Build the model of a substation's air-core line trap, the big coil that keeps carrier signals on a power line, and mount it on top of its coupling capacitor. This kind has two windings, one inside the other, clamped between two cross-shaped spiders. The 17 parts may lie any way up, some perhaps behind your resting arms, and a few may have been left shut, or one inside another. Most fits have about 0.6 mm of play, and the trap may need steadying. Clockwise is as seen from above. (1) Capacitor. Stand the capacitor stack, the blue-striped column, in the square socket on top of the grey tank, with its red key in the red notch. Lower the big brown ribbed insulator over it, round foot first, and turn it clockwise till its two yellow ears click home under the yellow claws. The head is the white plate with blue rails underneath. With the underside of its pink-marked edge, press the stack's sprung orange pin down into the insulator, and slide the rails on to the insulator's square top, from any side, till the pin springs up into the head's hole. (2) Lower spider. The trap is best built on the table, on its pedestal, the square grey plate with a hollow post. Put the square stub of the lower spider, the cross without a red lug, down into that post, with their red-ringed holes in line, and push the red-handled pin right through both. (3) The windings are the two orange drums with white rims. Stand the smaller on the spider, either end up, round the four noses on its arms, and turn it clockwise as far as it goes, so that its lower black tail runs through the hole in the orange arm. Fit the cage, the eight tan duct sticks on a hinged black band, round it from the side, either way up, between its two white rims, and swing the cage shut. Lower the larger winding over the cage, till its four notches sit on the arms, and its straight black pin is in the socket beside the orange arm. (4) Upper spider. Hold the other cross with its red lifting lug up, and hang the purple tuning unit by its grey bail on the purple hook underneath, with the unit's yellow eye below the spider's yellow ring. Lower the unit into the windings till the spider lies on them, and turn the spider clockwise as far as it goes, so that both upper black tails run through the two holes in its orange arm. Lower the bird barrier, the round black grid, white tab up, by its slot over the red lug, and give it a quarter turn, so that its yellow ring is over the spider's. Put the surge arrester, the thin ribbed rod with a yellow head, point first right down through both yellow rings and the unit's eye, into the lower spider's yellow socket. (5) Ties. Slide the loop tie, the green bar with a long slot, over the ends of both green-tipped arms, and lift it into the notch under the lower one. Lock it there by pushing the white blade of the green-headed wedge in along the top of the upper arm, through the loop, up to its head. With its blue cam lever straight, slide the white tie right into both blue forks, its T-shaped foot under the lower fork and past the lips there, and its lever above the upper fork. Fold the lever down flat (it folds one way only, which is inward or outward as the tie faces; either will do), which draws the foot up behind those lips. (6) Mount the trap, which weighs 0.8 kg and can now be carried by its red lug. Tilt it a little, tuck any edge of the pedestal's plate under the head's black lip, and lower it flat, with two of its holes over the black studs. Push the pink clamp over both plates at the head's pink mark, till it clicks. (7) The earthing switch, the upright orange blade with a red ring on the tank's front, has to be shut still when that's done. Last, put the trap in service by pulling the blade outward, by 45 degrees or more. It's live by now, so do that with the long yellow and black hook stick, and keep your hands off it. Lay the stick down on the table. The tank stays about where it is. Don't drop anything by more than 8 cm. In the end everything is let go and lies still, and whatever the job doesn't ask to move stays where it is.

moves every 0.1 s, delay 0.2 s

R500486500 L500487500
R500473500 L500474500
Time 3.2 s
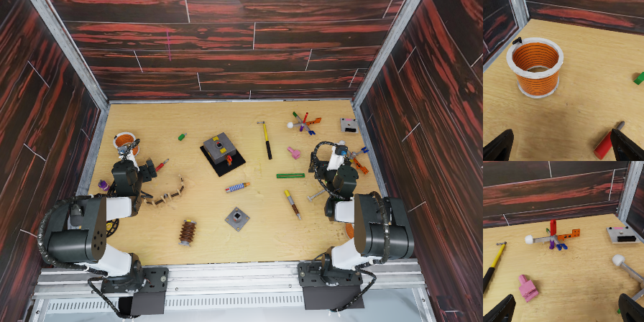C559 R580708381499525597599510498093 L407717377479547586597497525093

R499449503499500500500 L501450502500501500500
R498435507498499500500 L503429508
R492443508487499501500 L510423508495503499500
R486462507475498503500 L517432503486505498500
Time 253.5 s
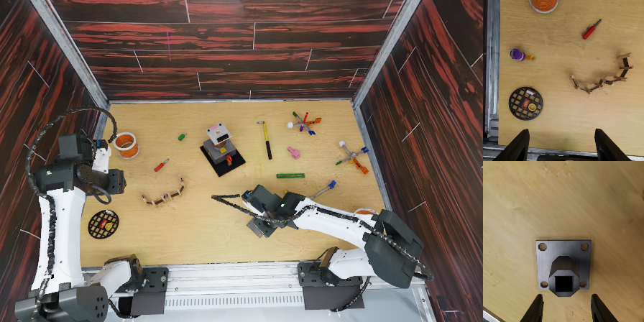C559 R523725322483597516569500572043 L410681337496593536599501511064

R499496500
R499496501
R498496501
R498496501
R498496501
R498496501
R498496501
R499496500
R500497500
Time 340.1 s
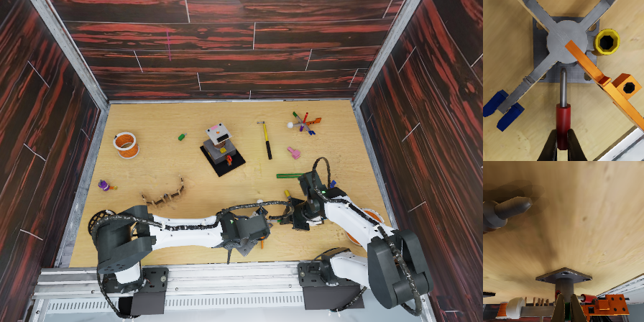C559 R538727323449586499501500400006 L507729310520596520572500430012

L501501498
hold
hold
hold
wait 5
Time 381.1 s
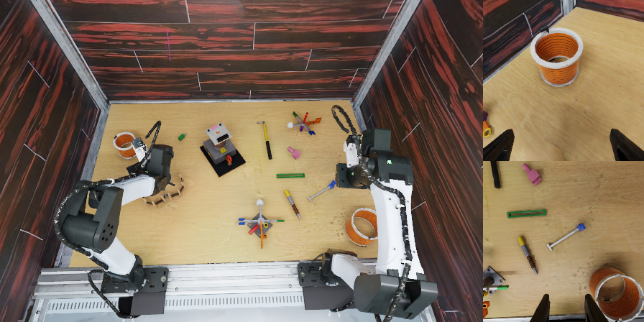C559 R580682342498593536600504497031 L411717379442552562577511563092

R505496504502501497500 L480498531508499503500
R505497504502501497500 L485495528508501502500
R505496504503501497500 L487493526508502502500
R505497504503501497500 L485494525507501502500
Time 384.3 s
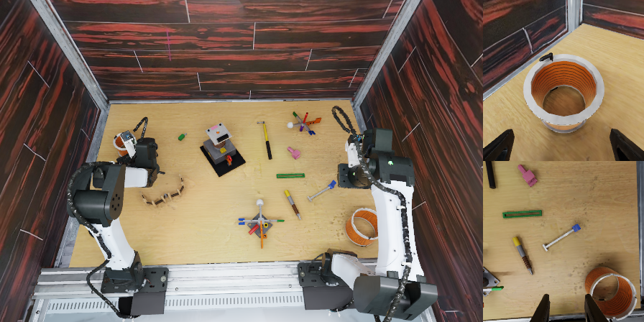C559 R581682342501593537600501496031 L397722392439545565575508565092

R500499503 L497495506503500501500
R500499503 L499496504
R500499503 L500497504
R501499503 L500498503
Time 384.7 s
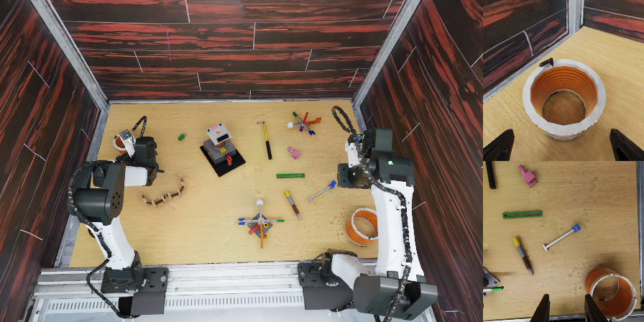C559 R581682342501593537600501496031 L396721393438544565575507566092

R501499503 L500498503
R501499502 L494502509
R500499502 L489505514
R500499502 L489505514
R500499502 L491505513
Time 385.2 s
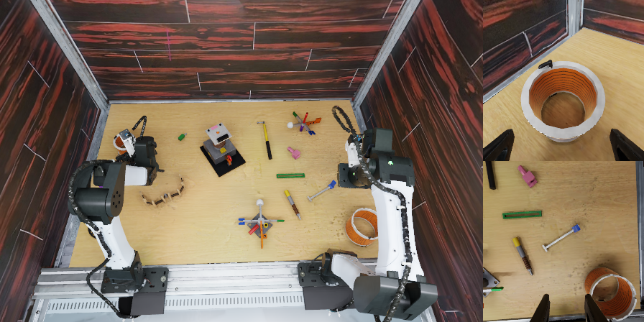C559 R581682342501593537600500496031 L395722394438544565575507566092

R500499502 L494502513
R500499502 L494502513
R500499502 L495501509
R500499502 L496501508
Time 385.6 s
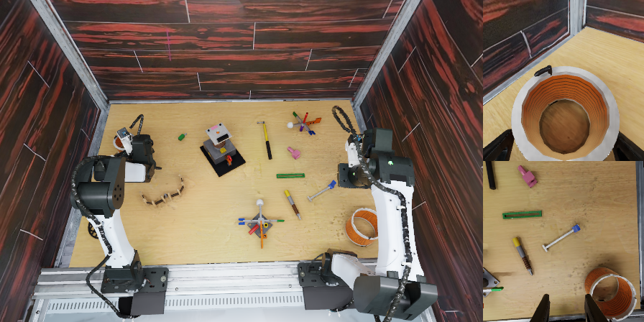C559 R581682342501593537600500496031 L392724397438544565574507567092

L497500508
L496501510
L496500509
L496501508
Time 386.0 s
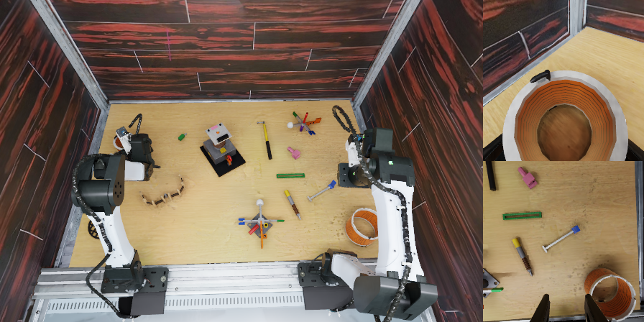C559 R581681343501593538600500496031 L390725399438544565574507566092

L497500507
L498499506
L499499505
L500498504
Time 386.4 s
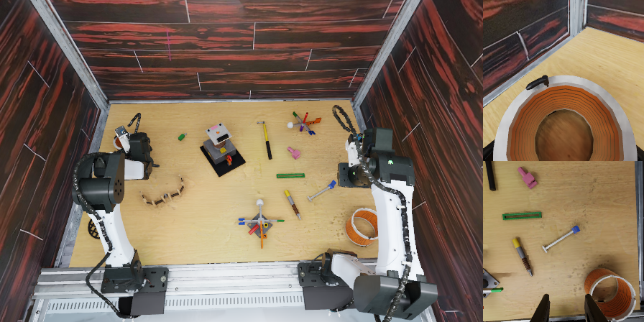C559 R581681343501593537600500496031 L389726401438544565574507566092

L500498503
L500498503
L500498503
L500498503
L500498503
L500498503
L500498503
L500499502
hold
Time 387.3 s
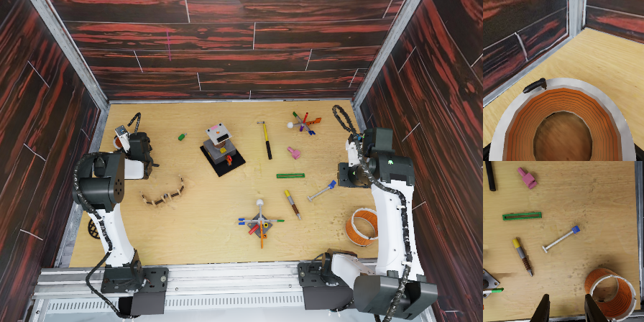C559 R581681343501593537600500496031 L389726401438543565575507566092

hold
L499500500500500501460
L499500500500500501460
L499500500500500500460
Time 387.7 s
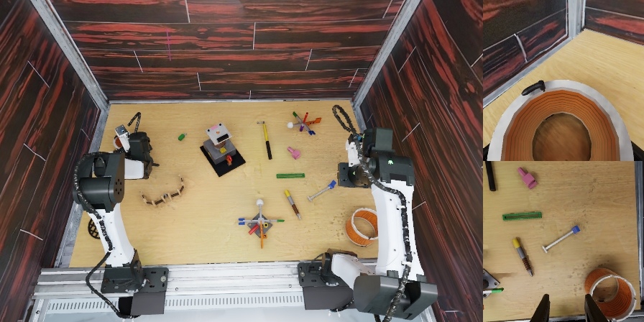C559 R581681343501593537600500496031 L389726402438543566575507566085

L500500499500500500460
L500500499500500500460
hold
hold
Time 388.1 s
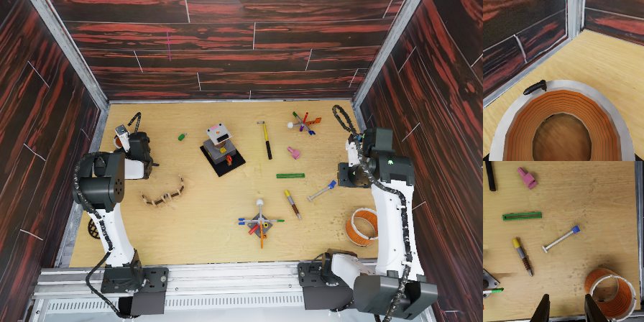C559 R581681343501593537600500496031 L388726402438543566575507566077

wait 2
R495491503502497499540 L500496500
R490481505505494498540 L500492500
R480476510509489497540 L500482500
R472477511511486496523 L500473500
R466481512514484496513 L507462503501502498490
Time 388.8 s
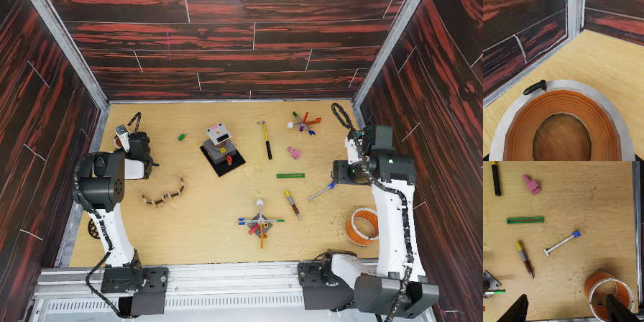C559 R580678345501591541600499499075 L388726402438543566575507566077

R465479514517483496500 L514450507504504495490
R465479514519485498500 L526448512507507490490
R466482513518486498500 L536453513509509486490
R475489510514489499500 L535467510507509486490
